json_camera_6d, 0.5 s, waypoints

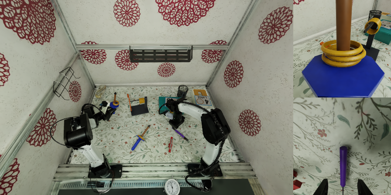R 218 214 890, 11 72 68, 74 -52 43, 40. L -251 88 925, 68 -38 63, 71 54 -44, 19. Camera 885, 0 -64 -77
{"right": {"position": [0.218, 0.214, 0.890], "rotation": [-0.664, -0.458, 0.590, 0.739, -0.521, 0.427], "gripper": 0.040}, "left": {"position": [-0.251, 0.088, 0.925], "rotation": [0.173, -0.748, -0.641, 0.713, 0.544, -0.443], "gripper": 0.019}}

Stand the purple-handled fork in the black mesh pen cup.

{"right": {"position": [0.218, 0.245, 0.931], "rotation": [-0.666, -0.475, 0.576, 0.739, -0.524, 0.423], "gripper": 0.041}, "left": {"position": [-0.251, 0.088, 0.925], "rotation": [0.173, -0.749, -0.640, 0.712, 0.544, -0.444], "gripper": 0.000}}
